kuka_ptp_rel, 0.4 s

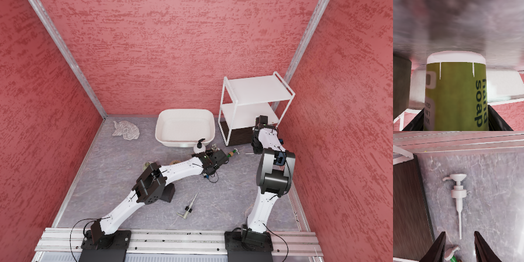R joints -11 116 90 -48 11 76, 430 -424 86, 23 -25 -94, -97 -5 -22, 36. L joints -58 149 127 -45 -56 115, 415 -96 67, 81 26 -53, -31 95 -1, 66. Camera -110 -89 898, 64 1 -77, 1 -100 0

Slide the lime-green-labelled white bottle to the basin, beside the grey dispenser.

R: PTP_REL {A1 -0.39, A2 1.15, A3 -0.70, A4 1.49, A5 -0.32, A6 0.01}
R: GRIP(35.7)
L: PTP_REL {A1 0.02, A2 -0.02, A3 0.04, A4 0.43, A5 -0.02, A6 0.39}
L: GRIP(59.2)
